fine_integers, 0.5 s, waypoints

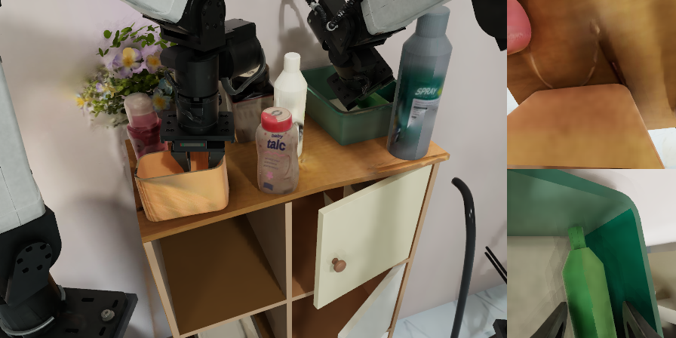R 516 -111 50, 65 -30 -70, 22 -81 55, 52. L 241 167 53, 2 12 -99, 20 -97 -11, 28. Camera -243 2 428, 79 13 -60, 12 -99 -6
51599,-11122,5015,24690,5521,8404,5242,24110,16700,5328,-30082,-3095,-431,2763

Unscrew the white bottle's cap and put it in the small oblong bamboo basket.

50318,-9656,7829,24821,5759,8248,5146,23965,16336,9067,-30090,-3081,-389,2711
